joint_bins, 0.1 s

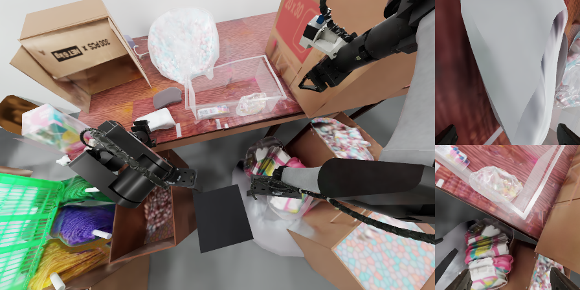R joints -13 76 99 -84 -17 -59, 275 -246 330, 52 17 -84, 69 -67 29, 73. L joints 59 62 19 -11 34 -56, 206 386 65, 74 12 -67, 65 17 74, 93. Camera -83 -16 585, 41 9 -91, 10 -99 -5

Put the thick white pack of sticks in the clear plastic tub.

128 128 128 128 128 128 195 126 134 128 134 126 126 255
